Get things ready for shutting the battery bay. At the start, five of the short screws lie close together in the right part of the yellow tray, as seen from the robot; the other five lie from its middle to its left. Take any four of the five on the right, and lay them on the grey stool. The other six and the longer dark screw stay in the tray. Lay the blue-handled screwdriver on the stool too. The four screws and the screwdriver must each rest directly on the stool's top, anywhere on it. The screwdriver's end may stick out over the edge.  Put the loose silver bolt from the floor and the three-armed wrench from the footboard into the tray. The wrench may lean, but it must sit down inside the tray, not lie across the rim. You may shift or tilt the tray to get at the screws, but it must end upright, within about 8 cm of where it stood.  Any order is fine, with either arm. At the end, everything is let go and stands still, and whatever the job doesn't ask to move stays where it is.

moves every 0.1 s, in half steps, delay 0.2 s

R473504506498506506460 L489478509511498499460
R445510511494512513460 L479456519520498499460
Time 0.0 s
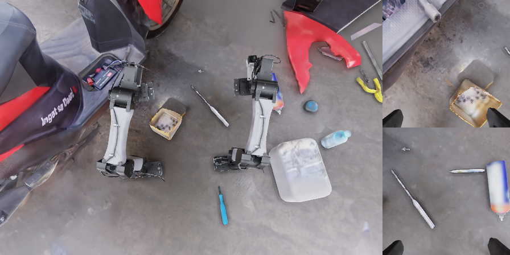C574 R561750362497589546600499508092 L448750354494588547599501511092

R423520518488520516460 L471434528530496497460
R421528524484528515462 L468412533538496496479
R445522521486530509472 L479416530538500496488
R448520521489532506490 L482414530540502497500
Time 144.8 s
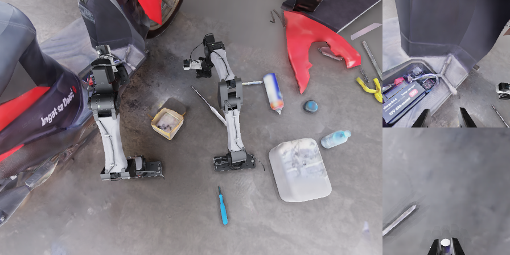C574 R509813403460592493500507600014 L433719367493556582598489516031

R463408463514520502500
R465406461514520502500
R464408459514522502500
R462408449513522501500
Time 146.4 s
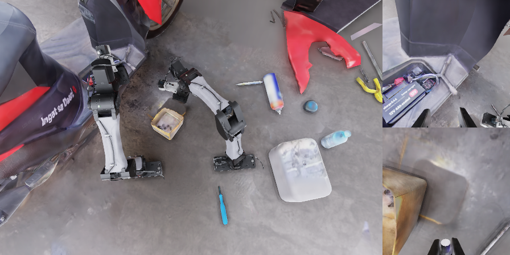C574 R484795364471596503529505596014 L433719367493556582598489516031

R471450457513518506500
R473450458515520507500
R476454463513522509500
R479458460512522508500
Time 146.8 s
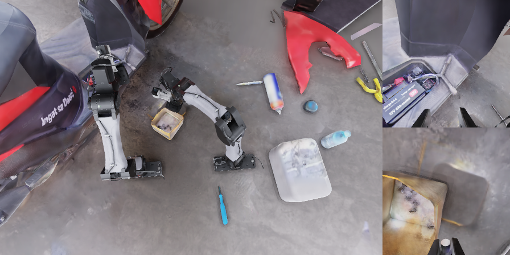C574 R479794354475597505535505594014 L433719367493556582598489516031

R473454461513518509500
R483454483514516512500
R489454491514516512500
R491454495514514512500
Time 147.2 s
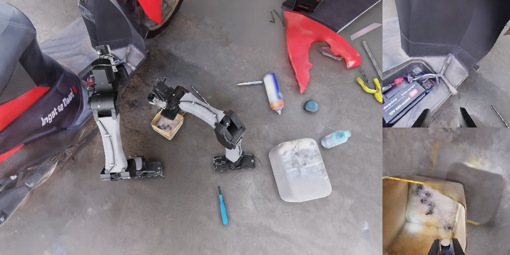C574 R475795345478597507541503591014 L433719367493556582598489516031

R489454491514512512500
R488454490514508512500
R491454492512508513500
R491452495512508513500
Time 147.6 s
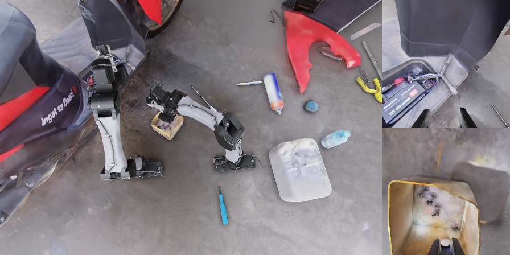C574 R473796343479598508546502589014 L433719367493556582598489516031

R491452495512508513500
R491452495512506513500
R493452499512506513500
R496452505512504513500
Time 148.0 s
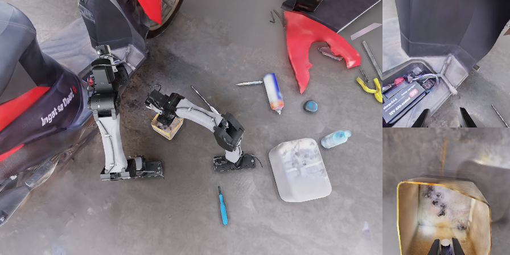C574 R472796340480598509548502588014 L433719367493556582598489516031

R499452507512504513500
R499452510512502513500
R499452510512502513500
R498452509512502513500
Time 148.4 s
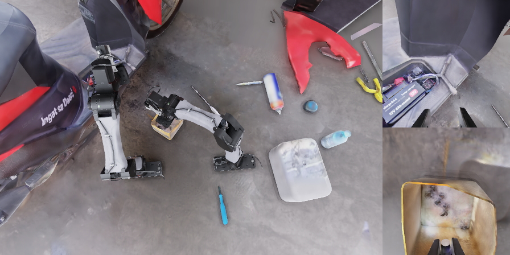C574 R472796339480598509549501587014 L433719367493556582598489516031

R499456507511502512500
R498470506508500509500
R499488504
hold
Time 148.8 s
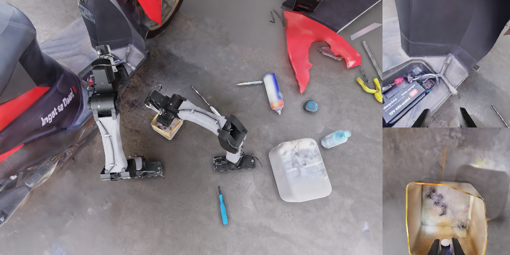C574 R472790340475596514549500587014 L433719367493556582598489516031

R502504501
hold
hold
hold
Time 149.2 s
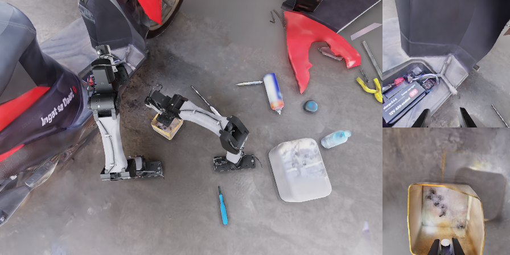C574 R472790340474596515549500587014 L433719367493556582598489516031

R494526500501498498500
R489550501501494498500
R485574503503492497500
R476584503504490498500
R471592506503490500500
R471598509503492500500
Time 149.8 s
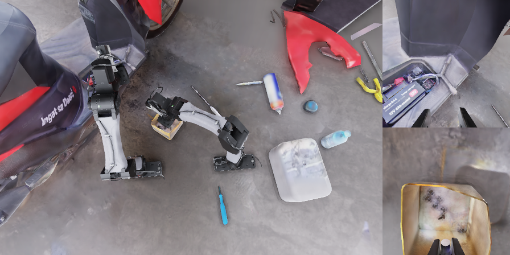C574 R472797340475596515548499588014 L433719367493556582598489516031

R472592510
R472586510
R477570509
R482558506
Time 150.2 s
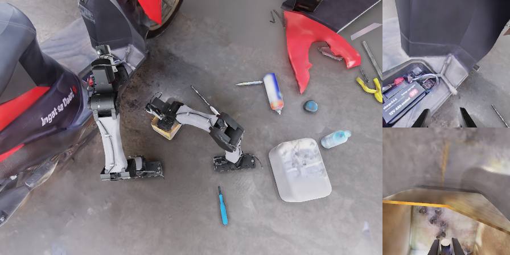C574 R470811341475596515547498588014 L433719367493556582598489516031

R486538504
R490528502
R493522499500498497514
R497524497498498496510
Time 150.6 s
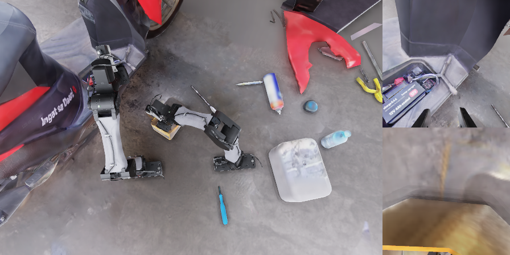C574 R468815342473595516546498589014 L433719367493556582598489516031

R500524494497498495506
R500524494497498495500
R501520496497498495500
R500512497
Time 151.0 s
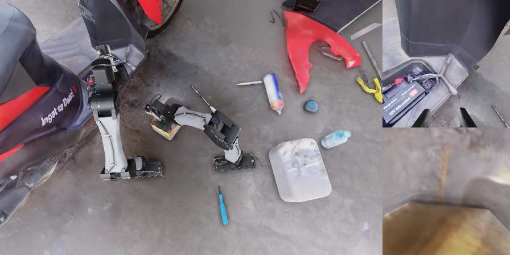C574 R467817342473595516546498589024 L433719367493556582598489516031

R498504499
R503476497
R504448495
R508418494
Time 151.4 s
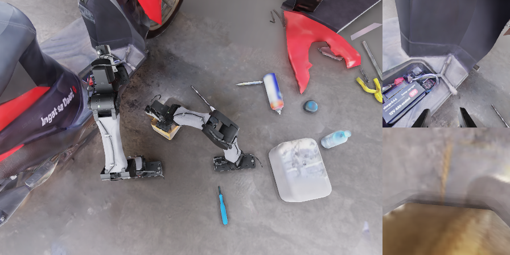C574 R467817342474595516546498589024 L433719367493556582598489516031

R511392494
R514392493
R520384489
R524382484
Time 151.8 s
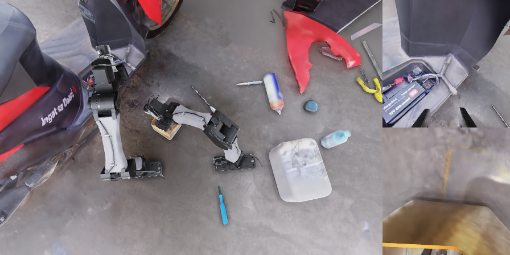C574 R467810342475596515546498589024 L433719367493556582598489516031

R526394483
R535398469500492500518
R546404456500486500518
R557416438497472500510 L505510507502494501500
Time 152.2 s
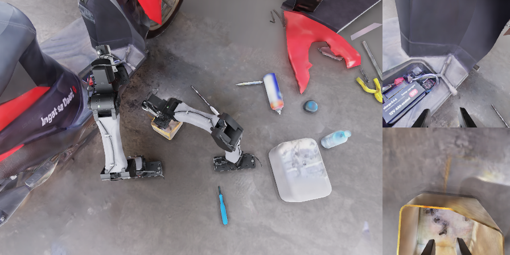C574 R467798341473595516545498589032 L433719367493556582598489516031

R559428426496460505500 L509520511502488504500
R562450413495454503500 L514528515502480504500
R567472399490448502500 L508522515506474505500
R552482418490460499500 L495502509510474504500
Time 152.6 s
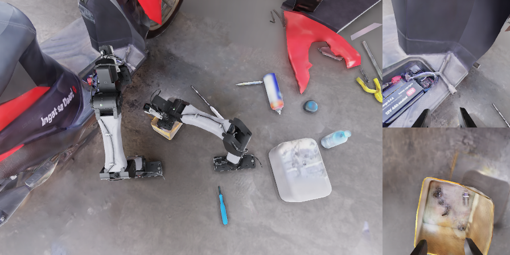C574 R473788334470594514531496595041 L436724369492559580598491517031

R551484420490460502500 L491500508512472505500
R551480417490458505500 L492500509512470505500
R547482424489464504500 L496502507510474504500
R548476420490460505500 L496508510510472504500
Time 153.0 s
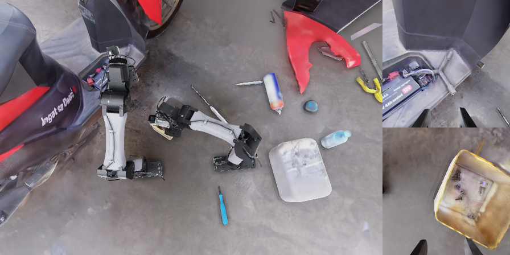C574 R480789323470595506511497599041 L439727370483558579596494526031

R552480416490458505500 L494514513510468504500
R550486424490464502500 L495514512507474504500
R552484418489462504500 L497518513509470505500
R555484415487458502500 L497524519508466507500
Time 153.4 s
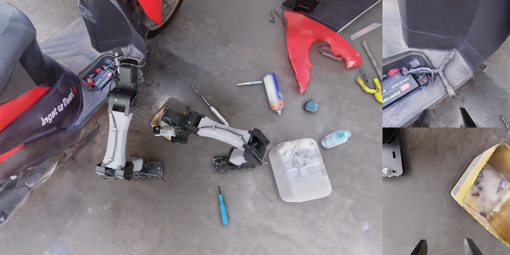C574 R485788314468595499492498600041 L441730371475556579594495534031

R549488426489466501500 L500526518506472505500
R553486421487462502500 L500534521505468507500
R556490414487460502500 L499538520505464507500
R551492425489466501500 L500530516505470507500
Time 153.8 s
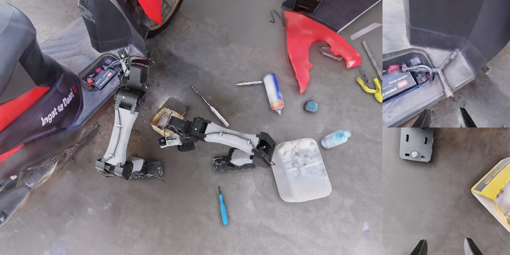C574 R489787305467594492475499597041 L442733373465554576590497543031

R554490420489464501500 L501540517503466508500
R557494417489460501500 L500544516505460510500
R550494427487468499500 L499538513505466510500
R554494422487466499500 L501548511502462510500
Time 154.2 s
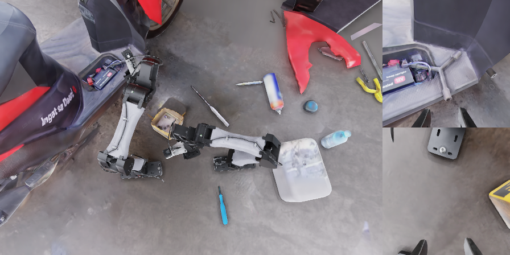C574 R494787295468594486456499590041 L445738376455552573584498554031

R555496418487462499500 L496550507502458513500
R552498428487468499500 L496542502499464513500
R550498427486466501500 L491522495499474513500
R551500423487464499500 L482496487502482510500
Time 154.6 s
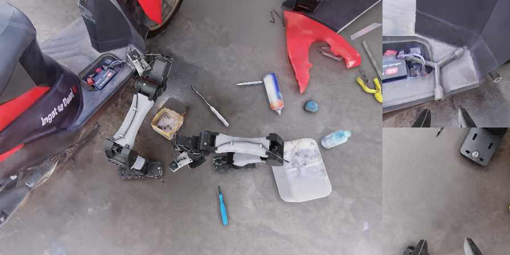C574 R498788285471593478440500580041 L449747380444551565576500565031

R548500433487468499500 L481482486503486508500
R549498431487468499500 L484486488501490508500
R550500427489466501500 L485490487499492510500
R556502414489458501500 L489498491498494509500
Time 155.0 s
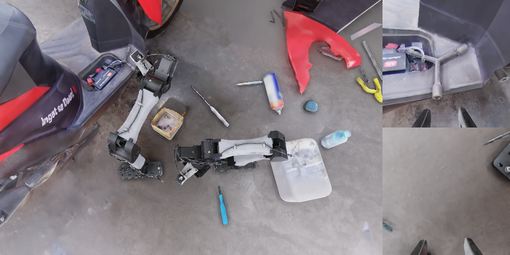C574 R503790276476593472427501569041 L448747380440549563572498569031

R555502412487458502500 L492502493496498507500
R551502420486460504500 L497502497
R551502420485460505500
R557504425483458504500 L502504501
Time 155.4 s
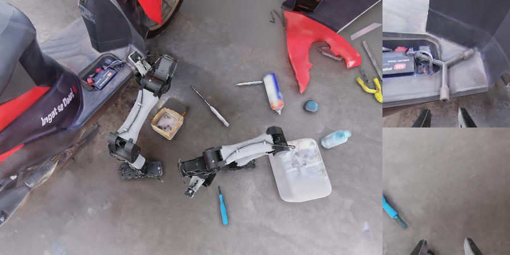C574 R511793263485593467412502547041 L446746378437547562570501571031

R562504429483458504500 L502504501
R568506437483458504500 L503504503
R574506442483456504500
R553500461485472503500
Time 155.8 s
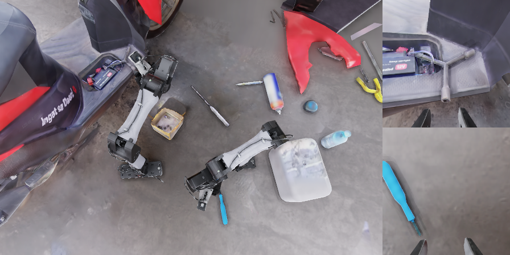C574 R520796252493593463403502523041 L446746378437547561570501571031

R549498468483474501500
R545498473486476501500
R553500472486472501500
R544496477486478501500
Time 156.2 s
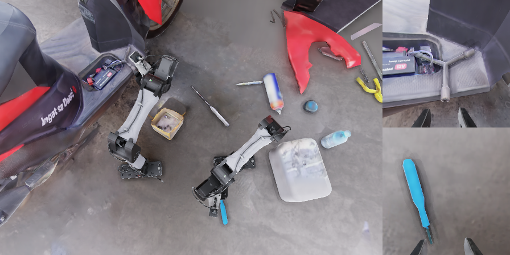C574 R528799248498592461400501506041 L446746379437547561570502571031

R537494482486482498500
R533494484486486498500
R534494485486486498500
R533494486487486499500
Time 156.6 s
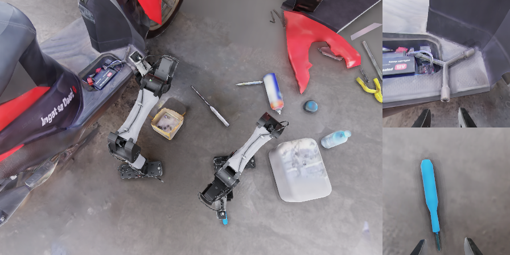C574 R533801246502592460400500496041 L446746379437547561570502571031

R530490487487488497500
R527490487489490498500
R526492488489490498500
R525492490489492498500
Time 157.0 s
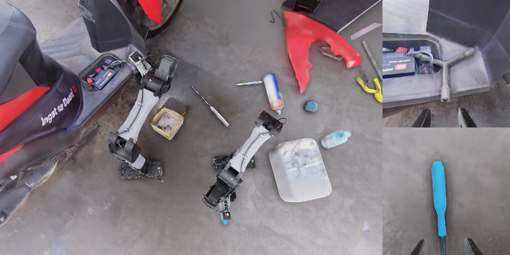C574 R536802245504591459401500489041 L446746379437547561570502571031

R518490492490496496500
R514488493490498496500
R511488494490500496500
R511488494490500496500
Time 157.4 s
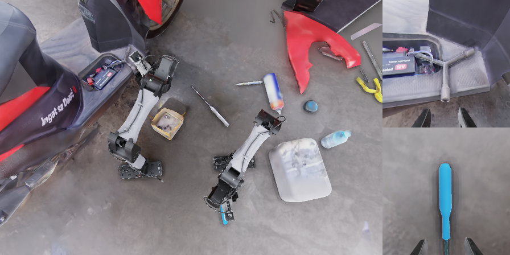C574 R538803244505591459401499485041 L446746379437547561570502571031

R510488495490500496500
R510488495490500496500
R510490495491500495500
R508494497494500495500
R504498498
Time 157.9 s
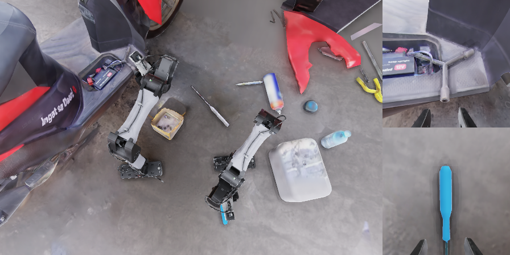C574 R539801243506590456401499485041 L446746379437547561570502571031

hold
hold
hold
hold
